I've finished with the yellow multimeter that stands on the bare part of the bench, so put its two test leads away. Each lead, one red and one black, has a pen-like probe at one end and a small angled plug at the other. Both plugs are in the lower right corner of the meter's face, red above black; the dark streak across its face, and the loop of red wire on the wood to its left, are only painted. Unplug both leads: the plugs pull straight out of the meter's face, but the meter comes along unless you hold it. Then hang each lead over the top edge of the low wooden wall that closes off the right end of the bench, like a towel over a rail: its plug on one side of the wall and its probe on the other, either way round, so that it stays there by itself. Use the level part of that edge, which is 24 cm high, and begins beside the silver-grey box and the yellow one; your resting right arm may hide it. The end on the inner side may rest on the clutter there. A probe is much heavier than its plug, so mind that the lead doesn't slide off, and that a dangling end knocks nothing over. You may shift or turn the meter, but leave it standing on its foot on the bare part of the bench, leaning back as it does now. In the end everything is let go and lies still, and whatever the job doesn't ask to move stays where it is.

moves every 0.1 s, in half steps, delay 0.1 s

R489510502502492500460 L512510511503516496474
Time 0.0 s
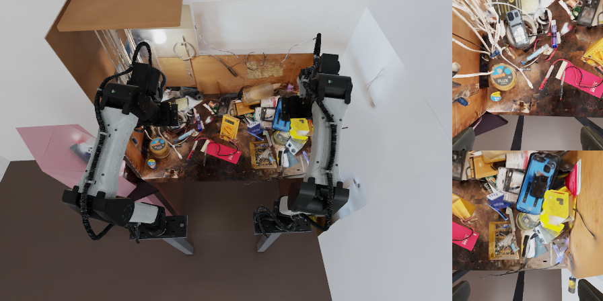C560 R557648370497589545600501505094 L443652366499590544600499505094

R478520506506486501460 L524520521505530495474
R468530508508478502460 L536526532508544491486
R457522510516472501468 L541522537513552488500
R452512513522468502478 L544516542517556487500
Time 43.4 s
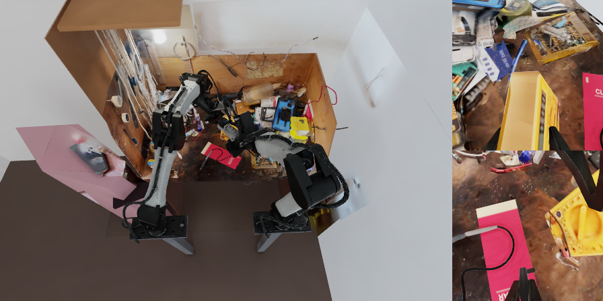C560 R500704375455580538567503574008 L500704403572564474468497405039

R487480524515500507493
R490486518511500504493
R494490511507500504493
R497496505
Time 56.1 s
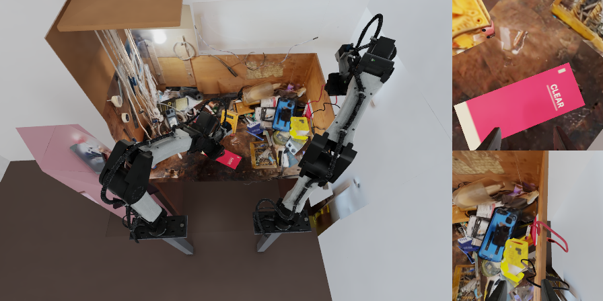C560 R587643395493577563600503508030 L489709371539588527567493426047

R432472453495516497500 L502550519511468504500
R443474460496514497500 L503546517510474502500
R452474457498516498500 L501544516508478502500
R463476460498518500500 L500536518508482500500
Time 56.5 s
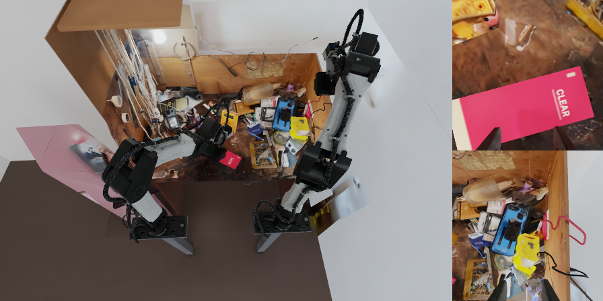C560 R576641392495580560600501507030 L490714370534588532573496432047

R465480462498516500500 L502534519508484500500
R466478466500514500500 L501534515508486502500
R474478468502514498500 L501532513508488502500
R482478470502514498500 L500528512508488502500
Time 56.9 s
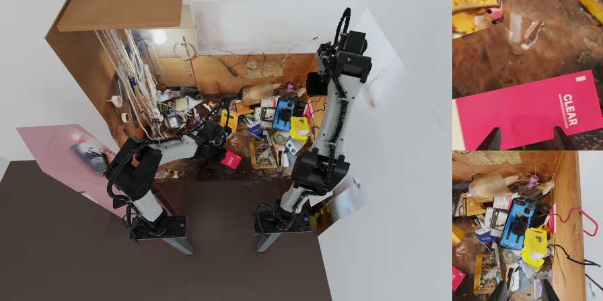C560 R570640389497582557600501504030 L490717371532589533576496435047

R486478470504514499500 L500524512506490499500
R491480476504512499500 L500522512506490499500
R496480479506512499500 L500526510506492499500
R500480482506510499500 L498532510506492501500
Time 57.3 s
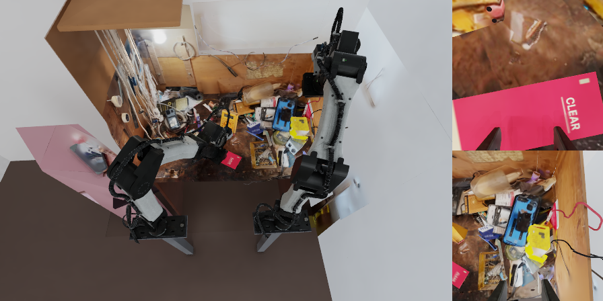C560 R567639387498583556600500502030 L490719372532588534577497437047

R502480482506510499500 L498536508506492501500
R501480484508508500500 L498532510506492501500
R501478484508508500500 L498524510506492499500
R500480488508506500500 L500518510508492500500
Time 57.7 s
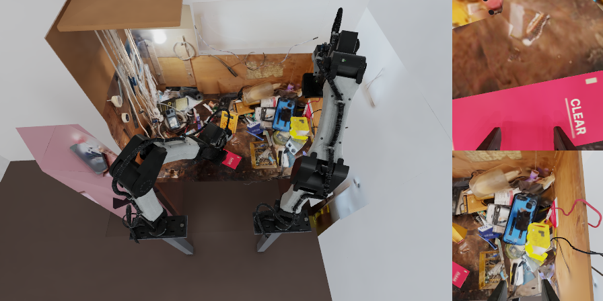C560 R567639387499583556600500501030 L490721371531589534577497437047

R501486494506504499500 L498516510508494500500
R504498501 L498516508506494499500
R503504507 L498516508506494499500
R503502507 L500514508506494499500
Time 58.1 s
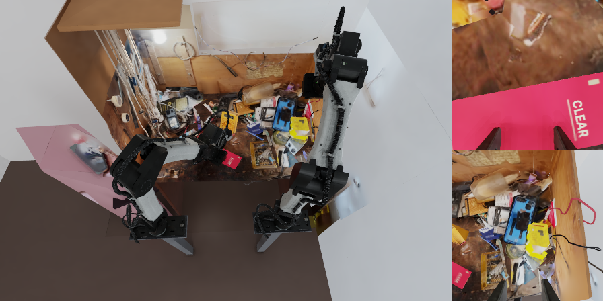C560 R567637384501582558600500498030 L490722372531588535578497437047

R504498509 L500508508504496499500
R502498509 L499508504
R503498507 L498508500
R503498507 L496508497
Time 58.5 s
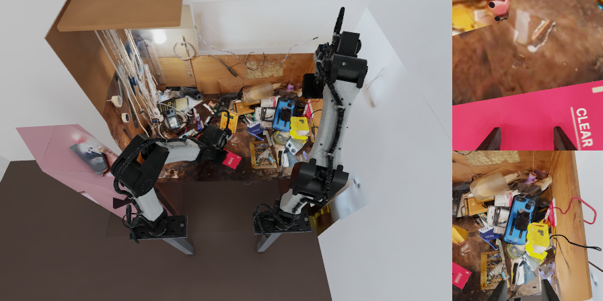C560 R567637384501581558600500498030 L490722373532587538579498439047

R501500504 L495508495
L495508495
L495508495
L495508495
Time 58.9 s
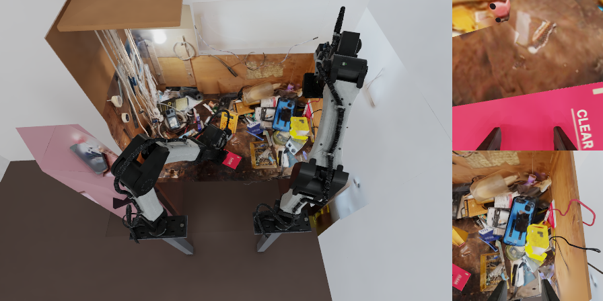C560 R567636385501581559600500498030 L490722373532587539579498439047

L497508493
L497508493
L496508501497496504500
L494508507497492504500
L493508513497488504500
L494508519497486504500
L494508519497486504500
L492508517497486504500
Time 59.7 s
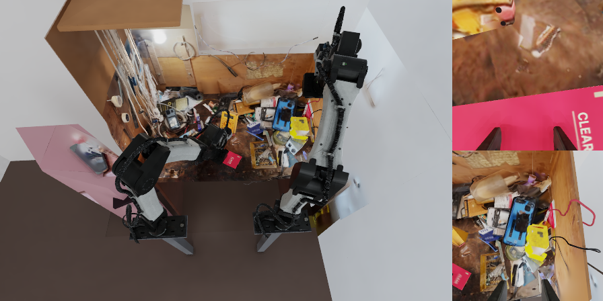C560 R567636385501581559600500498030 L491722375531586540581498442046

L490508516497486504500
L491508514497488505500
L491508512497490505500
L490508508497494505500
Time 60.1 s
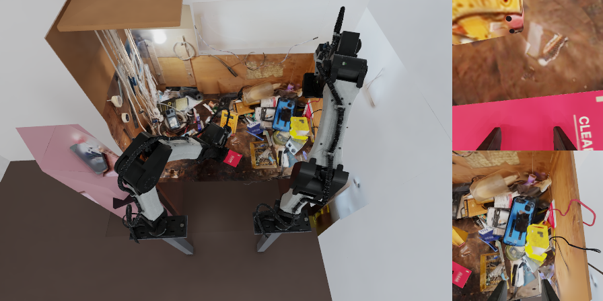C560 R567637385501581559600500498030 L491722376530586541584497445046

L489508504497496505500
L489508504497496505500
L489508504497496505500
L489508504497496505500
L489508504497496505500
L489508504497496505500
L489508504497496505500
L489508504497496505500
L489508504497496505500
L489508504497496505500
L489508504497496505500
L488502510497496505500
L485496515497496505500
L483472513497496505500
L480448508497496505500
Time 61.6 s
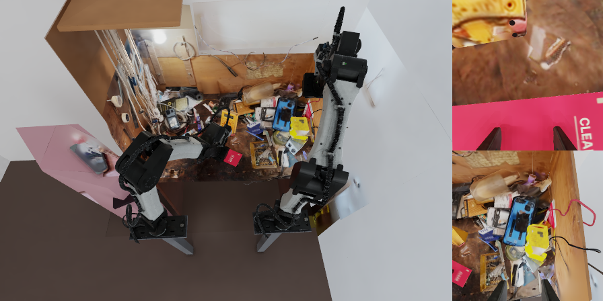C560 R567637385501581559600500498030 L491722377529586542584498447046

L469412492497498505500
L461376480
L457340473
L472362486509500496500
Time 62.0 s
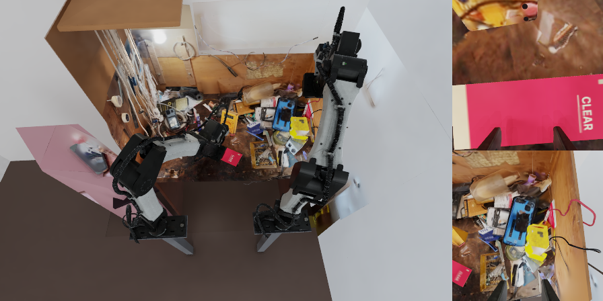C560 R567637385501581559600500498030 L486716374525589538586498448046

L468368479507502497500
L462380468
L455364460
L469378473507504497500
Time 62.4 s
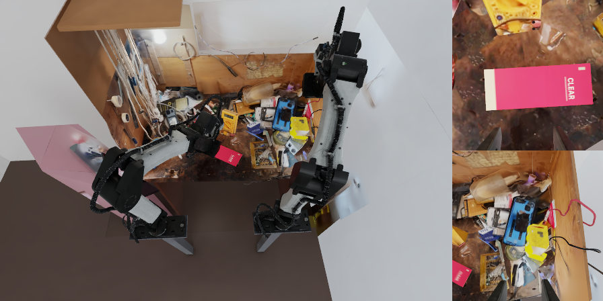C560 R567637385501581559600500498030 L482702371524589539586498450046

L481412482507504497500
L486452487
L491464492
L496460497505504497500
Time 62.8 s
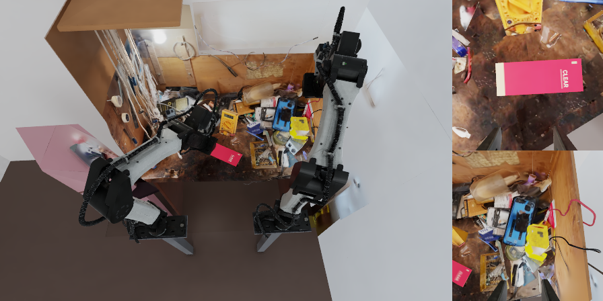C560 R567637385501581559600500498030 L479694368524589539586499450046

L498458502507504495500
L499458504507504495500
L499464504509504496500
L502476500505504495500
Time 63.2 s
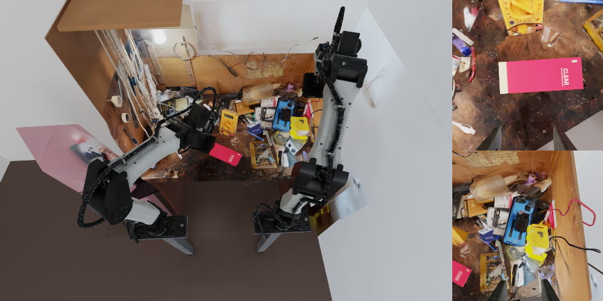C560 R567637385501581559600500498030 L478690368524589540586499449046

L502492498
hold
L504502499
L504502499
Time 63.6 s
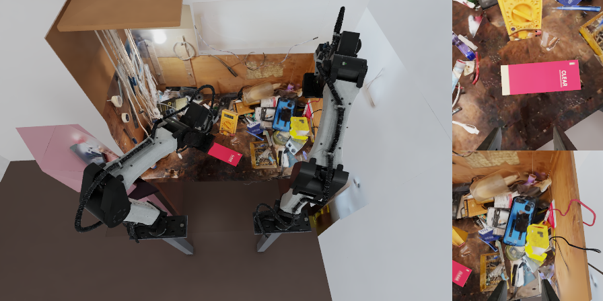C560 R567637385501581559600500498030 L478688368525588541585499448046

hold
hold
hold
hold
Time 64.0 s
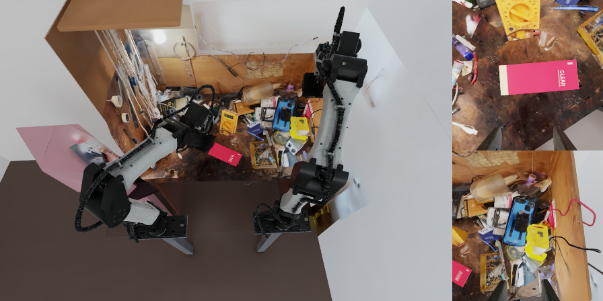C560 R567637385501581559600500498030 L479688368526588541585499448046

hold
hold
hold
hold
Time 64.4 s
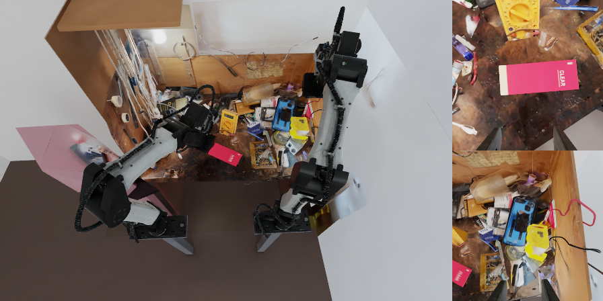C560 R567637385501581559600500498030 L479688368526588540585499448046

hold
hold
hold
hold
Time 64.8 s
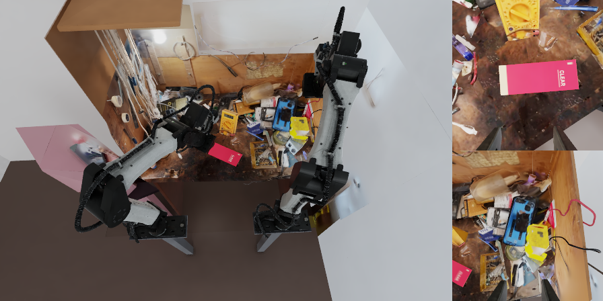C560 R567637385501581559600500498030 L479688368526588540585499448046

hold
hold
hold
hold
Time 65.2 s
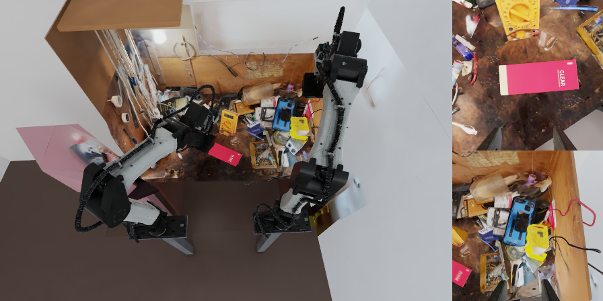C560 R567637385501581559600500498030 L479688368526588540585499448046

done
